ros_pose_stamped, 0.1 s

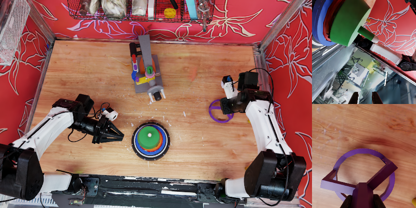R 351 -321 100, 28 6 -96, 26 -96 1, 26. L 179 108 170, -24 -93 -26, 43 -34 84, 15. Camera 24 -38 890, 38 2 -93, 5 -100 -1
right_pose: {position: {x: 0.3511, y: -0.3205, z: 0.0998}, orientation: {x: -0.980, y: -0.133, z: -0.145, w: 0.012}}
right_gripper: {position: 0.0258}
left_pose: {position: {x: 0.1786, y: 0.1080, z: 0.1699}, orientation: {x: 0.787, y: 0.107, z: -0.230, w: 0.563}}
left_gripper: {position: 0.0145}

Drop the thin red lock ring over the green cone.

right_pose: {position: {x: 0.3461, y: -0.3231, z: 0.1008}, orientation: {x: -0.982, y: -0.132, z: -0.134, w: 0.017}}
right_gripper: {position: 0.0000}
left_pose: {position: {x: 0.1786, y: 0.1080, z: 0.1700}, orientation: {x: 0.787, y: 0.107, z: -0.230, w: 0.563}}
left_gripper: {position: 0.0144}
